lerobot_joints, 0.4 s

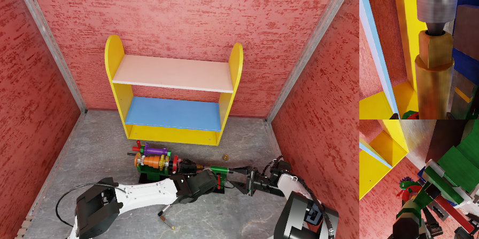R joints -24 92 49 -47 -69 42, 292 -265 139, 39 85 -36, -71 2 -71, 52. L joints -64 118 87 -26 -55 43, 331 -63 146, 87 8 -48, -49 5 -87, 41. Camera -60 -33 882, 66 0 -75, 4 -100 3
{"right_j1.pos": -24.4, "right_j2.pos": 91.5, "right_j3.pos": 48.8, "right_j4.pos": -46.5, "right_j5.pos": -69.0, "right_j6.pos": 41.7, "right_grip.pos": 55, "left_j1.pos": -64.1, "left_j2.pos": 117.7, "left_j3.pos": 86.6, "left_j4.pos": -26.3, "left_j5.pos": -55.3, "left_j6.pos": 43.4, "left_grip.pos": 43}

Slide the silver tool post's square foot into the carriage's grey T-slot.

{"right_j1.pos": -28.3, "right_j2.pos": 94.5, "right_j3.pos": 53.2, "right_j4.pos": -55.4, "right_j5.pos": -69.4, "right_j6.pos": 34.7, "right_grip.pos": 55, "left_j1.pos": -64.2, "left_j2.pos": 117.6, "left_j3.pos": 86.1, "left_j4.pos": -25.3, "left_j5.pos": -52.5, "left_j6.pos": 43.5, "left_grip.pos": 44}
